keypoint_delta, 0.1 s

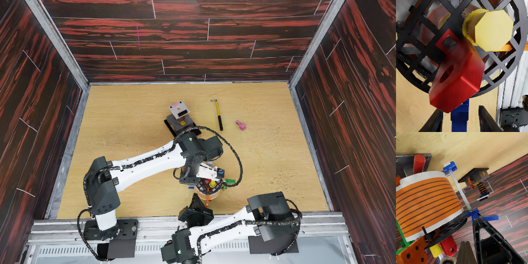R 2 783 190, -3 43 90, -88 -44 18, 0. L -16 786 259, -2 100 -3, -10 -3 -99, 43. Camera 936, 1 86 50, 100 -1 0

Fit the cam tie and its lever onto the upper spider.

R500500500500500500500500500 L499499501503500497504499506
